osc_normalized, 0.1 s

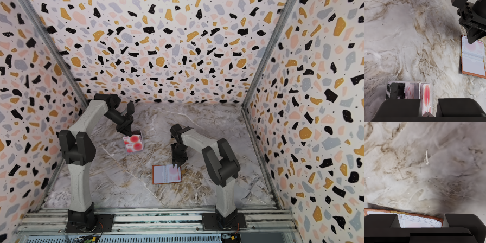R 258 -81 27, -4 26 -97, 6 -96 -26, 20. L 401 176 119, -10 -62 -78, -92 -24 30, 0. Camera -123 -90 870, 64 -3 -77, -2 -100 2

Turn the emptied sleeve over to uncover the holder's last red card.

[0.001, 0.027, 0.009, 0.040, 0.004, 0.001, 0.41, 0.000, 0.000, 0.000, 0.000, 0.000, 0.000, 1.00]
